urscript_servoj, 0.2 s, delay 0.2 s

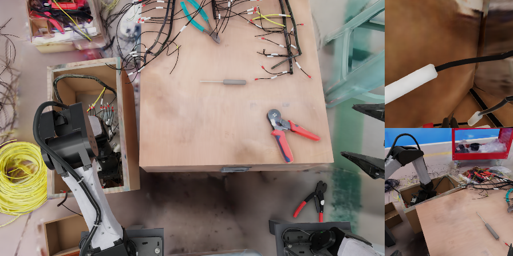R joints -22 76 79 -86 -74 -80, 255 -199 639, 40 88 -27, 91 -41 -1, 91. L joints 17 153 73 -47 0 -78, 197 334 120, -58 -18 -79, 80 4 -60, 0. Camera 157 137 1096, 23 -7 -97, -3 -100 7
servoj([-0.3822, 1.3192, 1.3868, -1.4978, -1.2899, -1.4017]) # right
rq_move(1) # right
servoj([0.3007, 2.6779, 1.2729, -0.8260, 0.0042, -1.3603]) # left
rq_move(255) # left

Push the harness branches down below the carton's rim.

rq_move(0) # right
servoj([0.3035, 2.7751, 1.2907, -0.7949, -0.0074, -1.3384]) # left
